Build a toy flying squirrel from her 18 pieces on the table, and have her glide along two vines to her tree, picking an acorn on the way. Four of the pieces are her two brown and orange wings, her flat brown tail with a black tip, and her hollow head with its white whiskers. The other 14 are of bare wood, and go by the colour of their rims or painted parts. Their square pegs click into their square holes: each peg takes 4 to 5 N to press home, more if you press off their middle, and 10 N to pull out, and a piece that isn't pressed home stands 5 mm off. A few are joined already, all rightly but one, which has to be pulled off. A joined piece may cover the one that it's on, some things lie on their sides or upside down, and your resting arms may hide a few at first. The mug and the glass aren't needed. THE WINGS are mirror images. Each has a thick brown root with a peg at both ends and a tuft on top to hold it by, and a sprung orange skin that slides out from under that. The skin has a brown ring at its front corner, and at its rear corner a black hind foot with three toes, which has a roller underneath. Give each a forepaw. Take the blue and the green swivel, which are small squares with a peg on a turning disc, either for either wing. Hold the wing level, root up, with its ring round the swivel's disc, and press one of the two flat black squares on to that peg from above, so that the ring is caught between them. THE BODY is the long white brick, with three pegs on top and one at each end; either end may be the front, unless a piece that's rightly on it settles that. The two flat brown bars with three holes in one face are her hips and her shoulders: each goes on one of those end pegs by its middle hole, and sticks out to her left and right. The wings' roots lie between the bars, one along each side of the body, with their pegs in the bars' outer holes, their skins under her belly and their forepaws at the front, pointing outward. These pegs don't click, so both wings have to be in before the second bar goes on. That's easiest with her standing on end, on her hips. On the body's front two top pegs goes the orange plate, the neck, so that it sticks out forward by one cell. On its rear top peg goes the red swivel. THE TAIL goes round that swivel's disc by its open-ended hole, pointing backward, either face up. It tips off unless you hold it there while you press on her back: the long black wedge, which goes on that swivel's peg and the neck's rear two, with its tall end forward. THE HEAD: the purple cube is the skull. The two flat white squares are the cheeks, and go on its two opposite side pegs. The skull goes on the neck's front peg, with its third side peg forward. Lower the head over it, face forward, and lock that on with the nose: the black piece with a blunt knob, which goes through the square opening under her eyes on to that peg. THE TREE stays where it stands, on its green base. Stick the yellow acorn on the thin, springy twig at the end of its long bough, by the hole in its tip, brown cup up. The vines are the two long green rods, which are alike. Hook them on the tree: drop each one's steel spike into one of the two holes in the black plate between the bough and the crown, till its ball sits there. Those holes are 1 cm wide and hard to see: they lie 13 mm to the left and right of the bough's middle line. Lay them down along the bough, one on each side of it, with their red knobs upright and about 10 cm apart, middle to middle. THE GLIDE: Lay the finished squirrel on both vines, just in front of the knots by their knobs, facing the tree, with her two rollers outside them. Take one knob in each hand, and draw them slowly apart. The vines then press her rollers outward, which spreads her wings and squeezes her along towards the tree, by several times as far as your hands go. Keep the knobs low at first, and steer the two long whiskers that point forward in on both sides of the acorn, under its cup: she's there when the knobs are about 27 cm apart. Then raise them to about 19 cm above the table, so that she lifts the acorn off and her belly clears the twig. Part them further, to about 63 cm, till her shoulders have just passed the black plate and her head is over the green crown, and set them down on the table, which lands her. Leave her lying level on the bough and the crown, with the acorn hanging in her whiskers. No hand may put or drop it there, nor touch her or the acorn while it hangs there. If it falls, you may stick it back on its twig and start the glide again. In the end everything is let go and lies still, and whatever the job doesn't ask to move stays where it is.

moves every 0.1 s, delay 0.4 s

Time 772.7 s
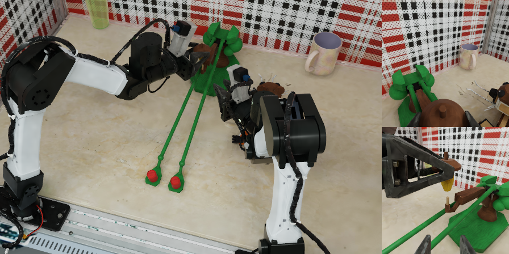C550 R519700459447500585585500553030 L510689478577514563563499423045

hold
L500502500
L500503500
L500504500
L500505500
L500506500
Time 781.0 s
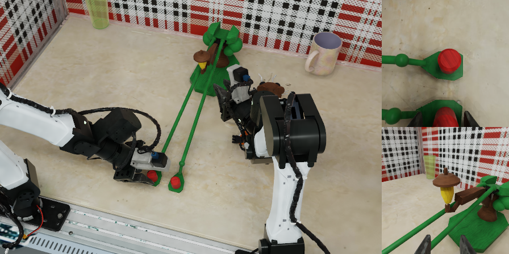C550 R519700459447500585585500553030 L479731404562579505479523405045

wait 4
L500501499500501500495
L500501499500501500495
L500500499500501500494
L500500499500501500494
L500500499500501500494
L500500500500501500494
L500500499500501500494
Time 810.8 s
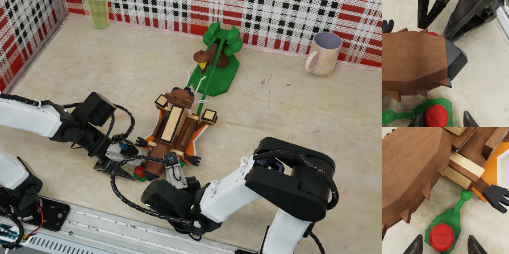C550 R492728399487554583596488524046 L468729405571568483459521411044

R497504502 L503502508503497501500
R498503501 L502502508503497501500
R498503501 L501501507504497501500
R499503500 L501501507504497501500
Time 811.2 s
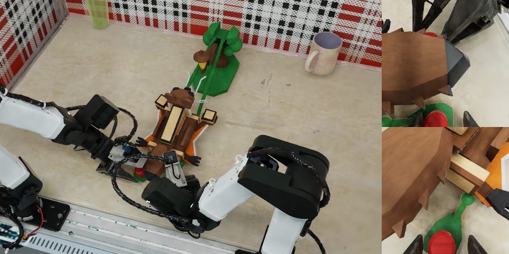C550 R492730401487554583596487524046 L470731405571568483459521411044

R499504500 L500501507503497501500
R499503500 L500501507503497501500
R499504500 L500501507503497501500
R499503500 L499501507503497501500
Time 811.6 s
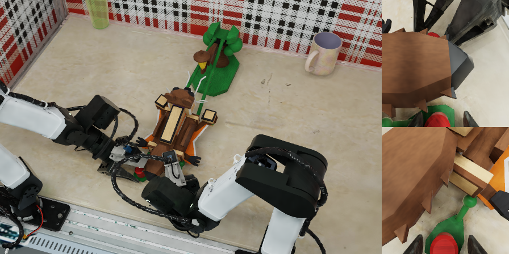C550 R491730402486554583596488524046 L470731405571568483459521411044

R500503500 L499501507503497501500
R499503500 L499501507503498501500
R499503500 L500501507503498501500
R499503500 L500501507503498501500
R500503500 L500501507503498501500
R499503500 L500501507503497501500
R500503500 L500500507503498501500
R500503500 L500501507503498501500
R500503500 L500501507503498501500
R500503500 L500501507503498501500
R500503500 L500501507503498501500
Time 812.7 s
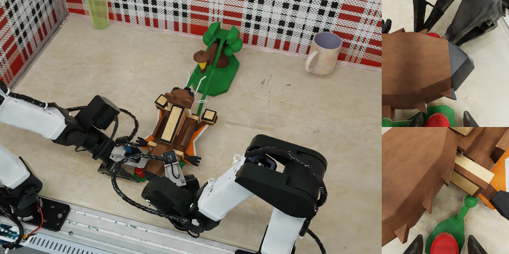C550 R491730402486554583596488525046 L470731405571568483459521411044

R500502500 L500501507503498501500
L500500506503498501500
L500500505503498501500
L500499504
L501498503
L501498503
L501498502
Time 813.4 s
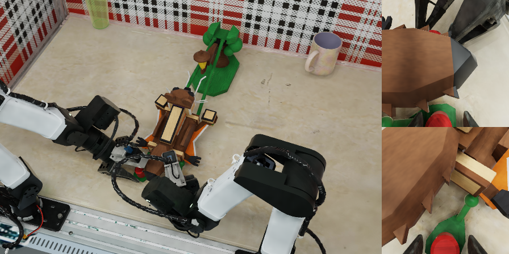C550 R491730402486555582596488525046 L470731406571569485460521411044

L501497502
R500501500500501500495 L501497502501500499495
R500501500500501500495 L501497502501500499495
R500500500500501500494 L501497502501500499494
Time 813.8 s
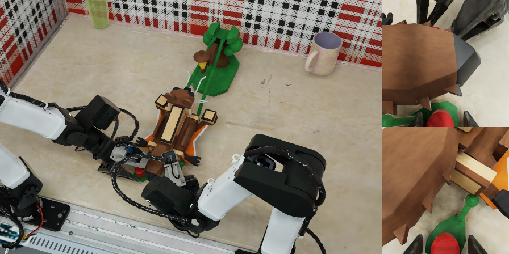C550 R491730402486555582596488525046 L470732406570570486461522411044

R500499500500501500494 L501497501501500499494
R500499501500501500494 L501497501501500499494
R500499501500501500494 L501497501501500499494
R499499500500501500494 L501497501501500499494
R499499500500501500494 L501497501501500499494
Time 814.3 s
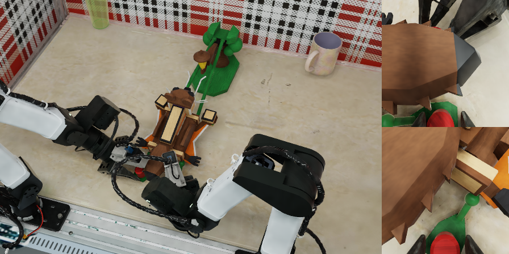C550 R491731401486555582596488525039 L470732406570570486461522411037

R499499500500501500494 L501498501501500499494
R499499500500501500494 L501498500500500499494
R499499500500501500494 L500499499500500500494
R499498501501501500494 L500499499500500500495
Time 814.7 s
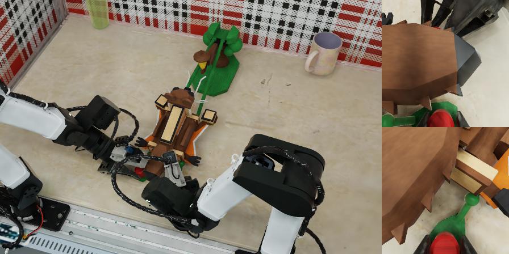C550 R491731402486555582596488525030 L470732407570570486461522411028

R500498501501501500494 L500500499499500500495
R500498501501501501495 L500499500500500500507
R500498501501501501495
R500498501501501501507
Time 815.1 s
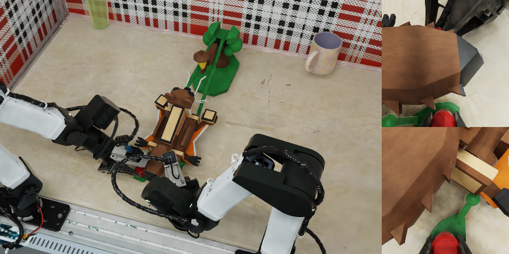C550 R491731401486555582596487525024 L470731407571569487461523411024

R500498501
R500498501
R500498501
R500498501
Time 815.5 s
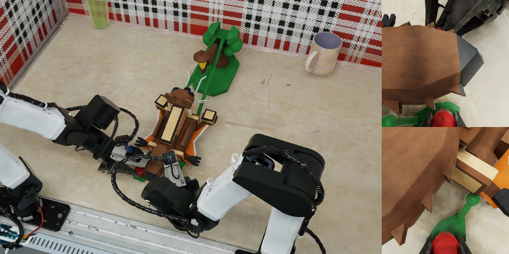C550 R491731401486556582596487525023 L470731407571569487461523411024

R500498501
R500498501
R500498501
R500499501
R500498502
R500498501
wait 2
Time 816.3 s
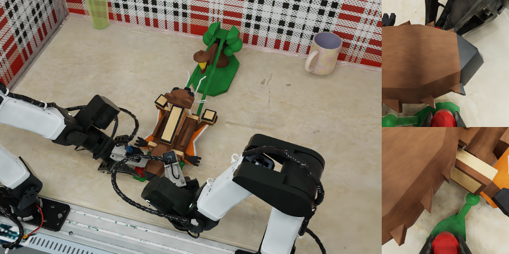C550 R492731402486555582596488524023 L470731407571570487461523411024

R500498501
hold
hold
R500499501
hold
R500499501
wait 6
R500498501
R500497501 L500498500
R501496500 L499497500499500500500
R501495499499500500500 L498496500
R503494499 L497496500498500500500
R505493498 L496496500
R506492497 L495496501498499499500
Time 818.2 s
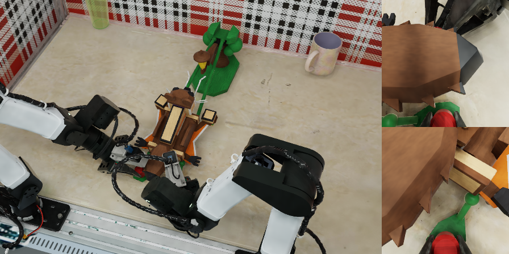C550 R492731402486555582596488524023 L470731407571570487461523411024

R507492496499500502500 L493496502
R508493496500501503500 L492497503498498499500
R510495496500503502500 L491499503498498498500
R511496496500504502500 L491500503498498498500
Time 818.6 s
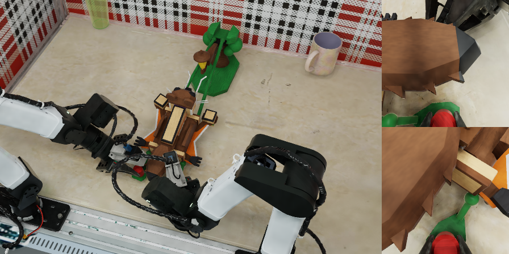C550 R492731401487556582596487524023 L469730407570570487461522410024

R513497496500505502500 L490501503499498498500
R515497496500506503500 L490502503499498498500
R516498496500506502500 L489503503500498498500
R517498496500507502500 L489504503500498498500
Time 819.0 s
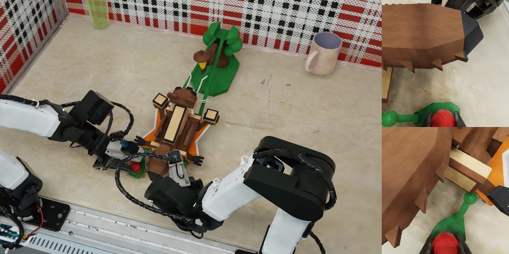C550 R494730401488556582597489522023 L467729408571569488465521409024

R517498497500507502500 L489504504500497498500
R517499497500507502500 L489503504500497498500
R517499496501507502500 L490503504500497498500
R518499496501507502500 L490503504500497498500
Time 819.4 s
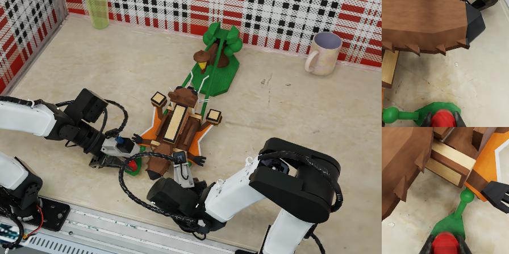C550 R497729400490556583598491518023 L464728410573568490468520407024

R518499496501507502500 L490503504500498498500
R518498497500507502500 L490503504500498498500
R517498497500507501500 L490503504500498498500
R515498498500506500500 L493503502
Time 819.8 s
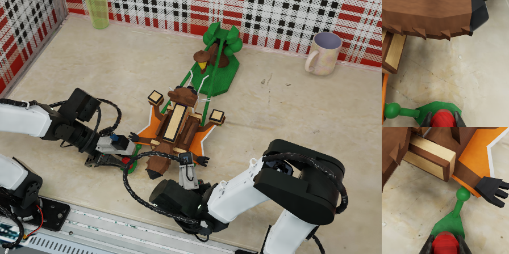C550 R500729399493555583599493512023 L461728412574567493473520406024

R515499497500506500500 L493503501500498499500
R515499497501506500500 L493503501500498499500
R514499497501505500500 L493503501
R514499498501505500500 L494503501500499498500
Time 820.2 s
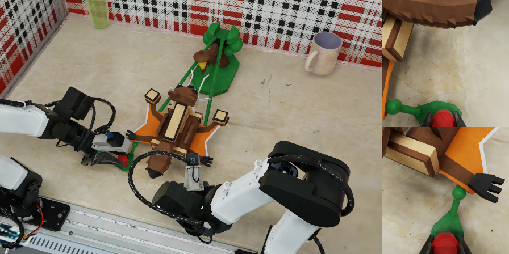C550 R503729399496555583600496507023 L459728414575566495476520405024

R514498498501504499500 L495504500
R512498498501504499500 L496504500500499498500
R511498498500503498500 L497503499
R510499499500502498500 L498503498
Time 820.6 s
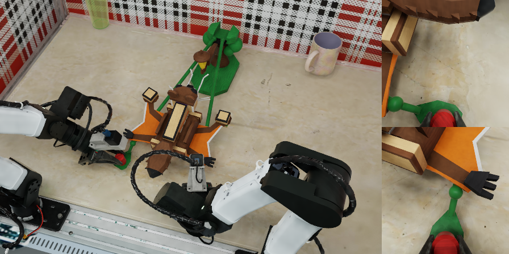C550 R505729398499555584600498502023 L457728415575566497479519404024

R509498499 L499503498
R507498498 L499503498
R507498498 L499503498
R507499499 L499503498
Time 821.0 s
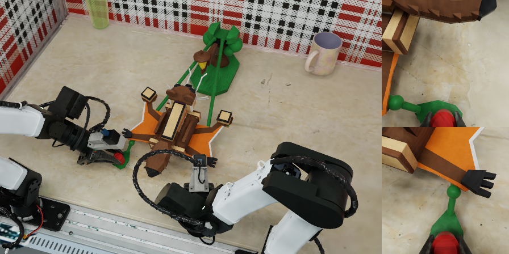C550 R506729398501555584600499500023 L456728415576565498481519404024

R507499499 L499503498
R507499499 L499503498
R507499499 L500502498
R507499499 L500501497
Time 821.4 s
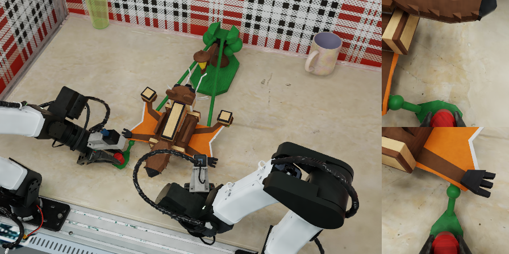C550 R507729398501555584600499500023 L456728415576565498481519404024

R507499499 L500500497
R506499499 L500500498
R505499500 L500501498
R504500500
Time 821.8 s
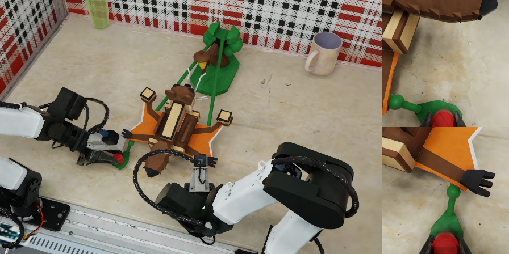C550 R507729398501555584600499500023 L456729415576565499481520404024

R503500500
R503500500
R503500500
R503500500
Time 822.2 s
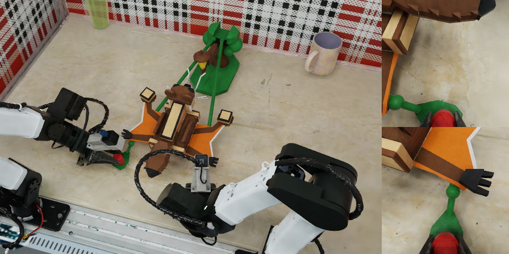C550 R507729398501555584600499500023 L456729415577564498481520404024

R503500500
R503500500
R503500500
R503500500
R503500500
R503500500
R502500500
R502500500
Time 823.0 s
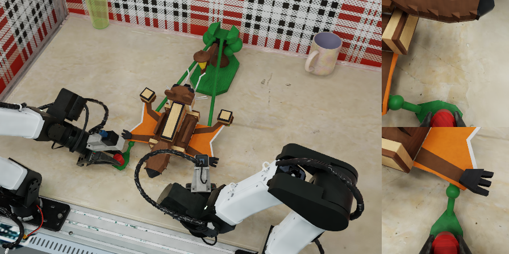C550 R507729397501555583600499500023 L456729415577564498481520404024

R502501500
R503501500
R503501500
R503500500 L499501501
R504500500501502499500 L499500501
R505501500 L498500502
R506501500 L497500502
R508501500501503499500 L497500503499498500500
R509501499501504499500 L496500503
R511501499501504499500 L496501504
R512501499501505498500 L495501505500497501500
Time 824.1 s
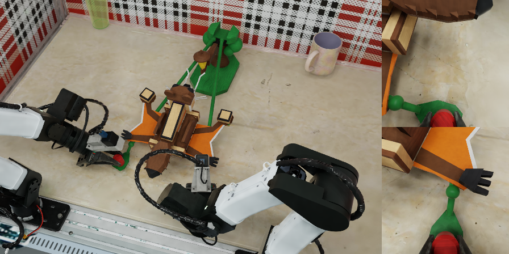C550 R508729397501555583600499499023 L456729415577564497480520404024

R513502499500505497500 L494502505500497501500
R515502499500505497500 L494502506500497502500
R516502499500505496500 L494502506500496502500
R517502498500506495500 L494502506500496502500
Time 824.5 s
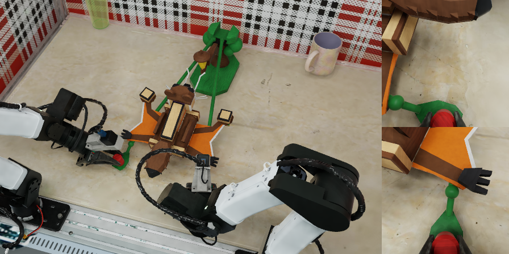C550 R507728397501555584600501498023 L456729415578563497481519404024

R518503498500506495500 L494502506500496502500
R519503499500506495500 L493502506500496502500
R518503499500505495500 L493502505500496502500
R518503499500505495500 L493502505500496502500
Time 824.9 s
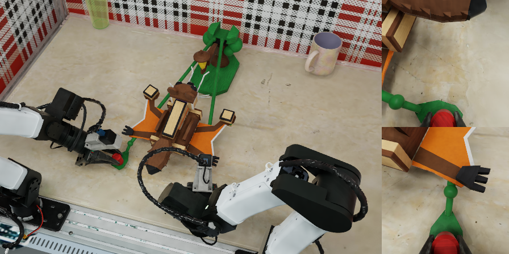C550 R508728397501555584600504496023 L455728415578562497482519404024

R518503499500506495500 L494502505500496501500
R518503499500506495500 L494502505500496501500
R518503499500506494500 L494502504500497502500
R517503499500505494500 L495502504500497502500
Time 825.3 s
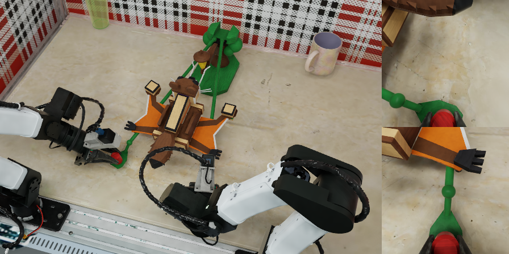C550 R509728397503555583600505493023 L454728416578562499483519403024

R515503499500504495500 L496501503500497502500
R514503499500504495500 L496501503499497501500
R514503499500503494500 L496501503499497501500
R514503499500503494500 L496502503499497501500
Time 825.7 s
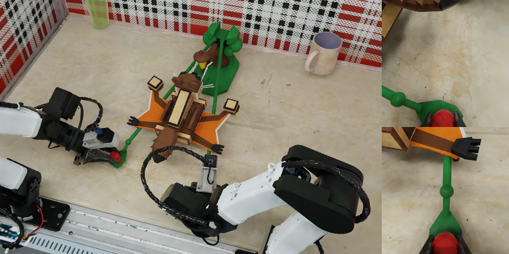C550 R511728397505555583599506490023 L454729417578562500484519403024

R514503499500503494500 L496502503500498502500
R514503499500503494500 L496502503500498502500
R514503499500503494500 L496502503500498502500
R513503499500503494500 L496502503500498502500
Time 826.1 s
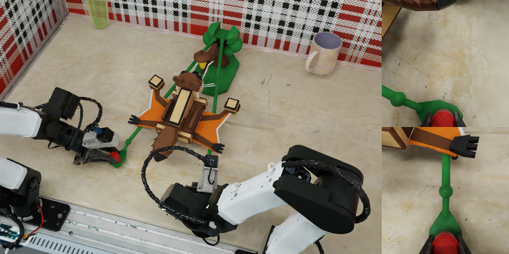C550 R511728397505555583599506490023 L453729417579562500485519403024

R513503499500503494500 L497502503
R512502500500502494500 L497502503
R510502500500502495500 L497502502
R509502500500502495500 L497502502
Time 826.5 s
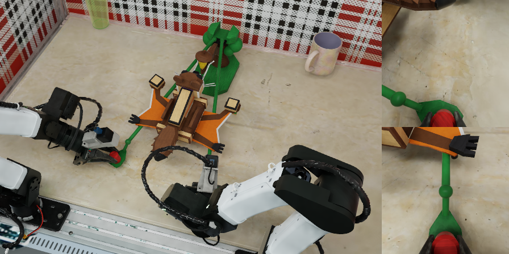C550 R511728397506555583599506489023 L453729417579562500485519403024

R509502500500502496500 L497502502
R509502500500502496500 L497502502
R509502500501502496500 L497502502
R509502500501502496500 L498501502
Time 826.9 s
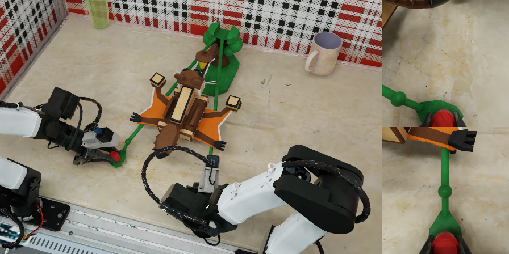C550 R512728397507555583599505488023 L453729417579562500485519403024

R509502500500502496500 L498501502
R509502500500501496500 L498501502
R509502500500502496500 L498501501
R508502500501502496500 L498501501
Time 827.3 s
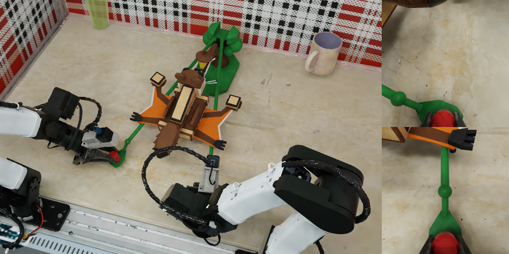C550 R512728397507555583599505488023 L453729417579562500485519403024

R508502500501501496500 L499501501
R508502500501501496500 L499501501
R508502500501501496500
R507501500500502496500
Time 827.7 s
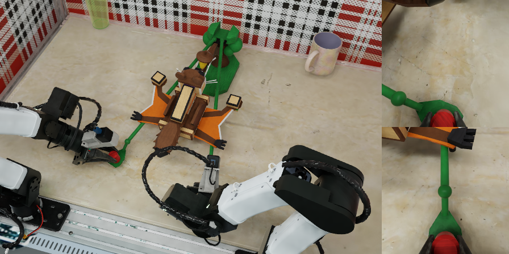C550 R512728397507555583599504488023 L453729417579562501485519403024

R507501500500501496500
R507501500500501496500
R507501500500501496500
R506501500500501497500
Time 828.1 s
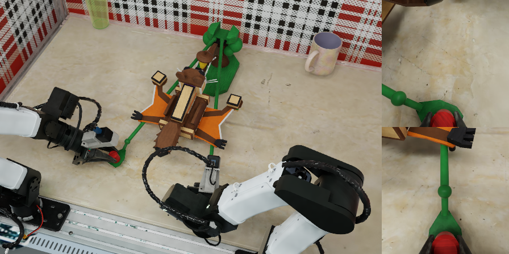C550 R513729397508555583599504488023 L453729417578562501485519403024

R506501500501501497500
R506501500500501497500
R507501500500501496500
R506501500500501496500
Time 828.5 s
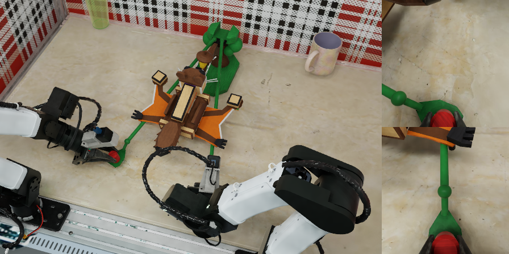C550 R513729397508555583599504488023 L453729417578562501486520403024

R506501500500501496500
R506501500500501496500
R506501500500501496500
R506501500500501497500
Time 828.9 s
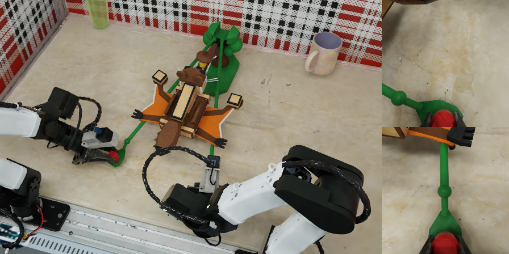C550 R513729397508555583599504488023 L453729417578563501486520403024

R505501500501501497500
R504501500
R504501500
R504501500
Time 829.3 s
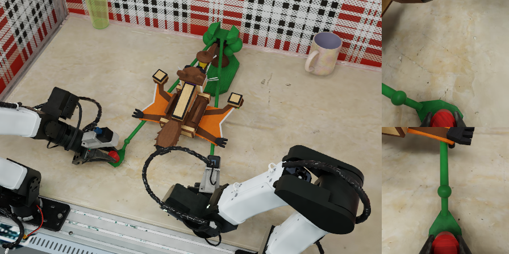C550 R513729397508555583599503488023 L452729418578563502486520403024

R504501500
R503501500
R503501500
R503501500
R503501500
R503501500
R503501500
R502501500
hold
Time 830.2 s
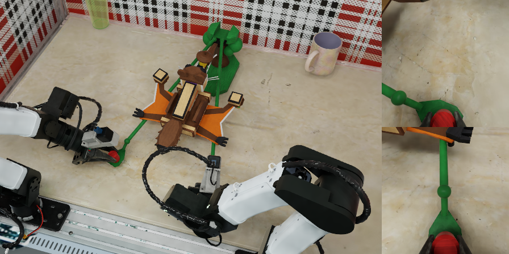C550 R514729397509555583599502488023 L453729418578563501486519403024

hold
hold
hold
hold
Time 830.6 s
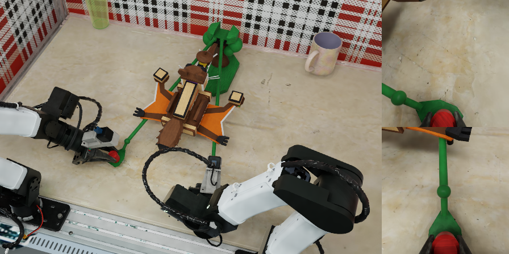C550 R514729397510555583599501487023 L453729417578563501486519403024

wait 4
R499498500 L500499500
R499497500499499501500 L500498499
R498494499 L499495499499500501500
R498491499498499500500 L499492498
R497487498496498500500 L498488497497500502500
R496484498495498500500 L498486497497501502500
R494480497494497501500 L498484496497501503500
R492479497493497502500 L497483495497501503500
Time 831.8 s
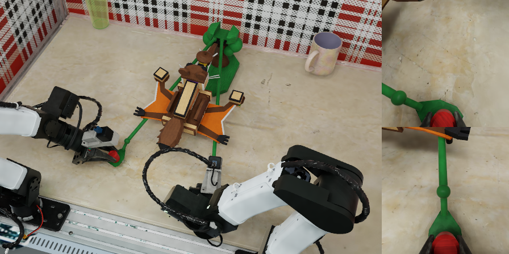C550 R515729397511554583599501487023 L453728417577563501486519403024

R492478497493497502500 L497482495497501504500
R491477497492497502500 L497481495497502504500
R492477497492497503500 L497481495497502504500
R492477497491497503500 L497481495497502504500
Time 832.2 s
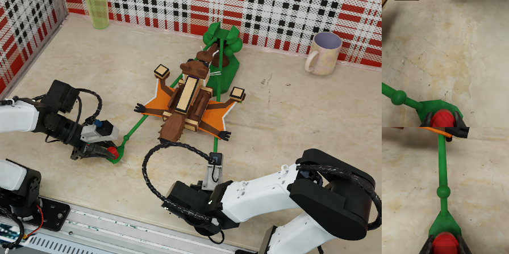C550 R515725396511556582599499487023 L452724417576565499486515402024

R492477497491496504500 L497481495497502504500
R492477498491496503500 L497481495497502504500
R492477498491496503500 L497482495497502504500
R492477498491496503500 L497482495497502504500
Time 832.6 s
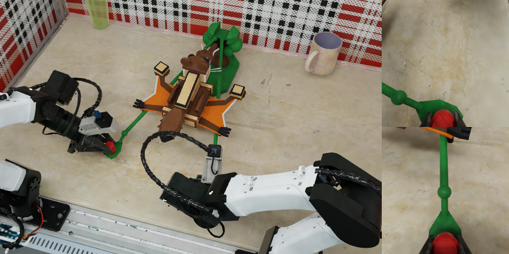C550 R515718395511560580599498488023 L452717416574567496486510401024

R492477498491497504500 L498482496497502504500
R492477498491497505500 L498482496497502504500
R492476498491497505500 L498482496497502503500
R492476498491497505500 L498482496497502503500
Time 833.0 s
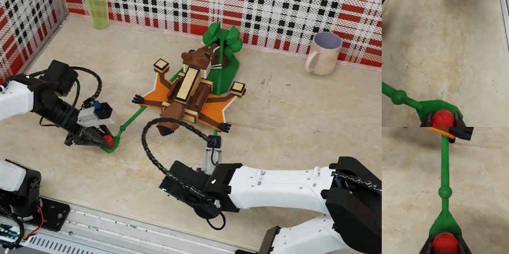C550 R514712395510564576599497490023 L451711416572569493486505401024

R492476499491497505500 L499481496497502503500
R492476499491497505500 L499480496496502503500
R492476499491497506500 L499480496496502503500
R492477499491497506500 L499480497496502503500
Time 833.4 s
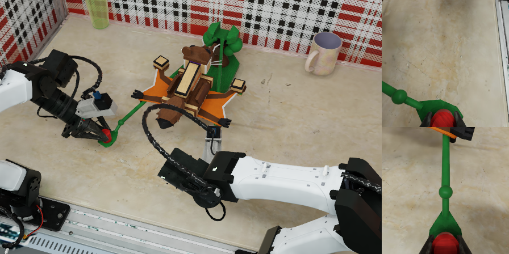C550 R514706395510568573599496491023 L451705416570571491486500401024

R492477499491497505500 L499481497496502503500
R492477500491497505500 L499481497497502503500
R491479500492497505500 L499482497497502503500
R491480500492497505500 L499484497497501503500
